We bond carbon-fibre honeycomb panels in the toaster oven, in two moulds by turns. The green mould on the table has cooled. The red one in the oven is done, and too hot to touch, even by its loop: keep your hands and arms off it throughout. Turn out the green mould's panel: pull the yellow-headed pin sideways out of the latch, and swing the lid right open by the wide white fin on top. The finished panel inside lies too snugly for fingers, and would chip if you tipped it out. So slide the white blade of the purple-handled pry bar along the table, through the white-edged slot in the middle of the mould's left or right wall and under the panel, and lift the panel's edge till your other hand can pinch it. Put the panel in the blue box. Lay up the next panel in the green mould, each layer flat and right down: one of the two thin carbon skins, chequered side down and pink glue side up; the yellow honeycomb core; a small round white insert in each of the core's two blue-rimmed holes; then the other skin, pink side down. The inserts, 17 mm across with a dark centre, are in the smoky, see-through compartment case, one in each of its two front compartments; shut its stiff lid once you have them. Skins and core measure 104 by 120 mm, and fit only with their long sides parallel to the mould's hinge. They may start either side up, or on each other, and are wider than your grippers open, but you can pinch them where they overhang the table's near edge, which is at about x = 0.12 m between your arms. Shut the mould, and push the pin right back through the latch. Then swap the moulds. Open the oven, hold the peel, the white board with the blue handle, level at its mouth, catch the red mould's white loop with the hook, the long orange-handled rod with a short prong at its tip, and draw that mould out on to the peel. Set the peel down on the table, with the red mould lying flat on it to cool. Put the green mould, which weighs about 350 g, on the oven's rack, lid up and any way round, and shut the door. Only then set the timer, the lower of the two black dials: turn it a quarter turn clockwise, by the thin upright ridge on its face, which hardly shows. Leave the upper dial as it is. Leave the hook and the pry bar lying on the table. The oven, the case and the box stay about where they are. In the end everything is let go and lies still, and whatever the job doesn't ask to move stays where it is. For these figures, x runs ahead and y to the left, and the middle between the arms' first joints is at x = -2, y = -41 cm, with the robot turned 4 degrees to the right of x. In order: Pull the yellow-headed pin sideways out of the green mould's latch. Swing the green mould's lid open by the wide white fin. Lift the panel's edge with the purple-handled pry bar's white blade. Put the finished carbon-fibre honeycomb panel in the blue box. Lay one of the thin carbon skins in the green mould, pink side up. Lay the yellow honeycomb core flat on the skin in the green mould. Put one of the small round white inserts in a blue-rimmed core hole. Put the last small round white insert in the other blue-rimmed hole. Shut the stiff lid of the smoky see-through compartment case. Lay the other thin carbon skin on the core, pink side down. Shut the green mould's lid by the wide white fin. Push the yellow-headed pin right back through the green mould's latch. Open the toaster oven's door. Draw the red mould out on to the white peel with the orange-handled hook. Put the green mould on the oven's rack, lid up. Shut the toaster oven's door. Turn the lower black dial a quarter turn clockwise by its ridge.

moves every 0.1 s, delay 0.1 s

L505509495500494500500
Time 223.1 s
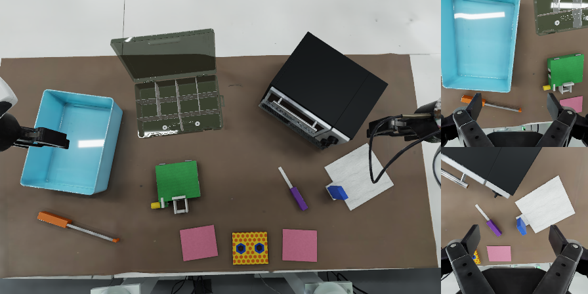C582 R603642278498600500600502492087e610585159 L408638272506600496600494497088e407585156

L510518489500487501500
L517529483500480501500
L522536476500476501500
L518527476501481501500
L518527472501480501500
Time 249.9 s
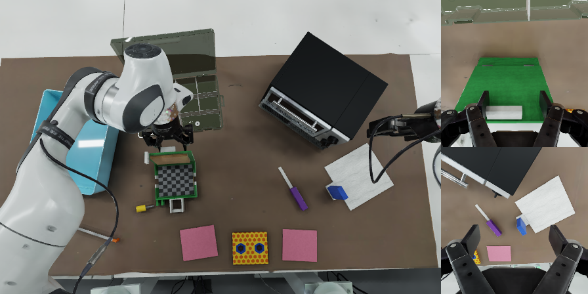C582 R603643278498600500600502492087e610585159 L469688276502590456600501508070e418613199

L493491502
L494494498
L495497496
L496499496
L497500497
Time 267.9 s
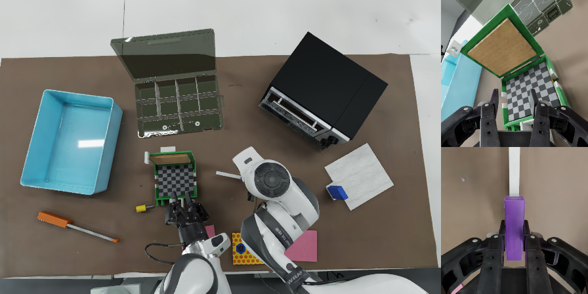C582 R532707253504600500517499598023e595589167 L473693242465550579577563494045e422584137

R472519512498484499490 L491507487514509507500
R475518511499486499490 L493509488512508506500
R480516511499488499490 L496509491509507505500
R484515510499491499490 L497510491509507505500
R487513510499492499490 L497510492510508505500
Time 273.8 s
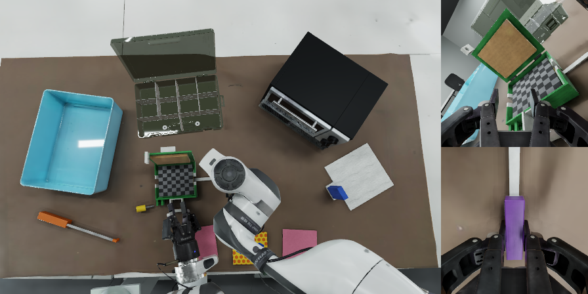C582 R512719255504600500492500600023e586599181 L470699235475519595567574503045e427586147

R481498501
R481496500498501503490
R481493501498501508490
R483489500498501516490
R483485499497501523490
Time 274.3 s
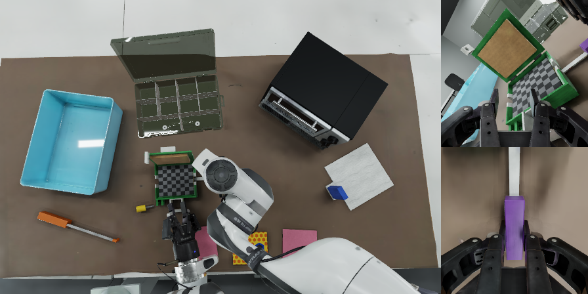C582 R505718256499600501493499600023e586600183 L470699235475519595567574503045e427586147

R485482497496500527490
R489478496497500529490
R495479494498500521490
R500482493500500513490
R502485491500500506490
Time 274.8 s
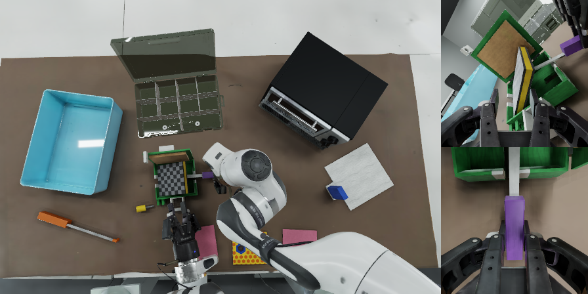C582 R500715257471596497494501600023e591599184 L470699235475519595567574503045e427586147

R500488490500499503490
R500489490
R501489491
R502490493
R504493496
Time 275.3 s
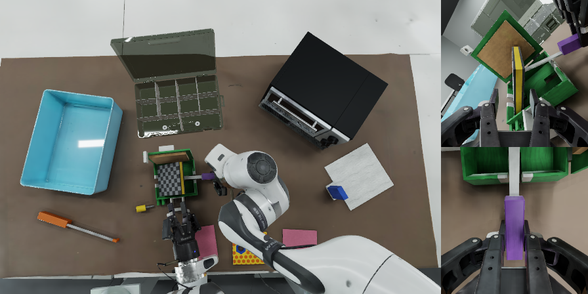C582 R499713255468595497493501600023e592597182 L470699235475519595567574503045e427586147

R503496498
hold
hold
R498502501
R498502501
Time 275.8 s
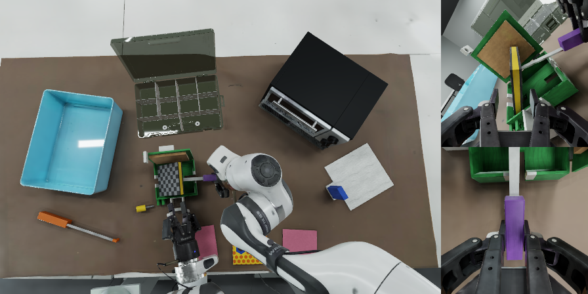C582 R500712255468595497493501600023e593596180 L470699235475519595567574503045e427586147

R498502501
R498502501
R498502501
R498502501
R498502501
R498502501
R498502501 L506497497496494499500
R498501501 L512493494492489497500
R498501501 L513492498490487496500
R498500502 L512491504490488496500
R498499502 L506493508491488496500
R498499502 L500496509492490497500
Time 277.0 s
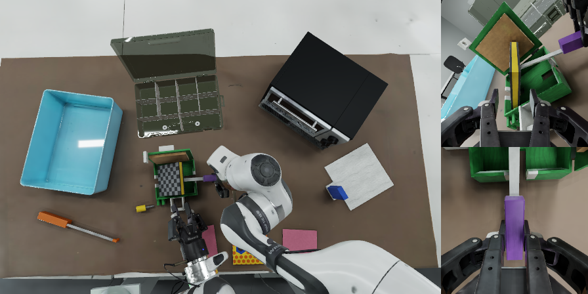C582 R500712255468595497493501600023e593596181 L473698234462531587569572505045e427586147

R498499502 L499497509494492498500
L501499509496494498500
L501500506498497499500
L501501503
L499502502
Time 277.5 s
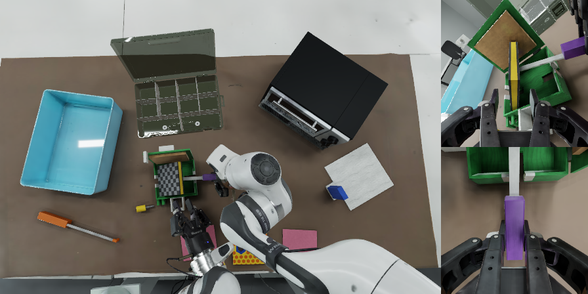C582 R500712255468595497493501600023e593596181 L474697237457536582570571506045e427586149

L497501501
L497500501
L497499502
L497499501
L498499501
hold
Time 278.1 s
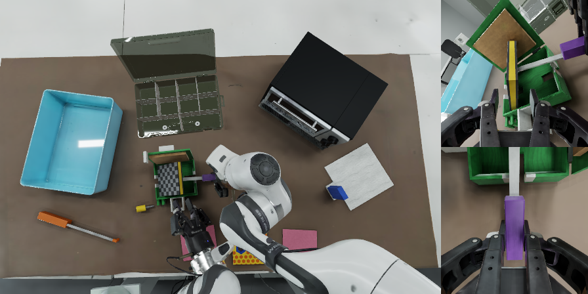C582 R499712255468595496493501600023e593596181 L473697237456537582570571506045e427586149

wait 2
L498501504
L496503508
L493505513
L493507517
L495508518
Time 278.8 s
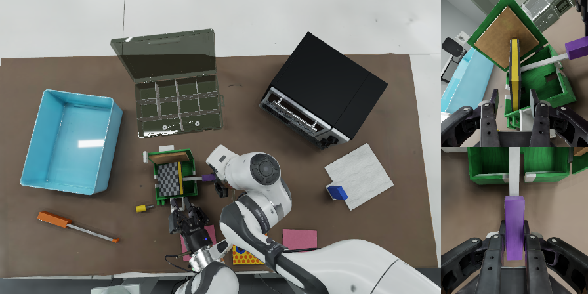C582 R500712255468595496493501600023e593596181 L471697238455537581570571507045e427586150

L497508518
L500508516
L501506515501503499500
L502506515501503499500
L502505515502503499500
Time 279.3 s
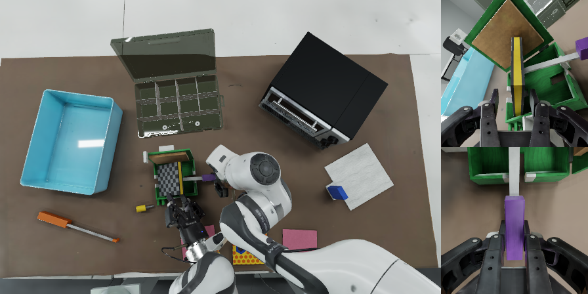C582 R500712255468595496493501600023e593596181 L468700242453537580569572507045e426587153

L503504512502503499500
L504504511502503498500
L504504510502503498500
L505503509502503498500
L505503508502503498500
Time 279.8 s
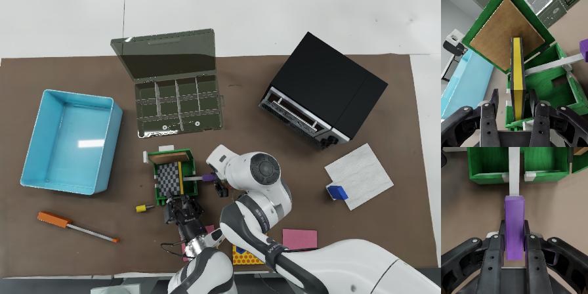C582 R500712255468595496493501600023e593596181 L467700244453537580569572507045e426587155

L505502507502503498500
L505502507502503498500
L505502507502503498500
L505502507502503498500
L504502505501502498500
L502502503
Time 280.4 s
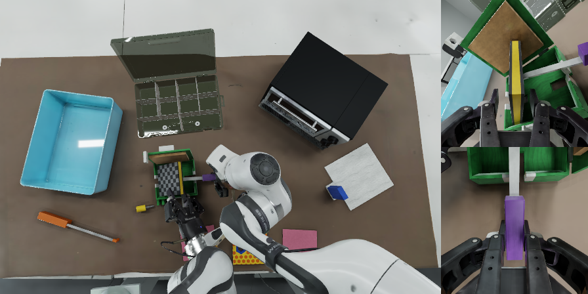C582 R500712255468595496493501600023e593596181 L468700246455536582569572506045e426587155

L502501501
hold
hold
hold
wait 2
L500500499500500500460
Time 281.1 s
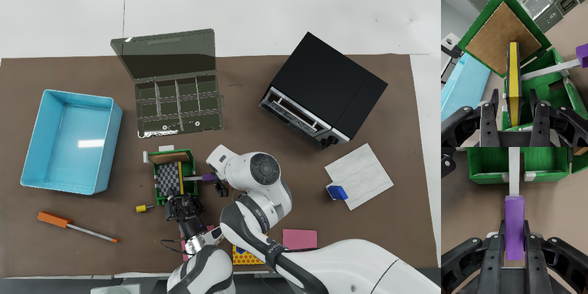C582 R500712255468595497493501600023e593596181 L468701246456537582570571506045e426588156

L500500499500500500460
L500500499500500500460
L500500499500500500473
L500500499500500500481
L500500499500500500481
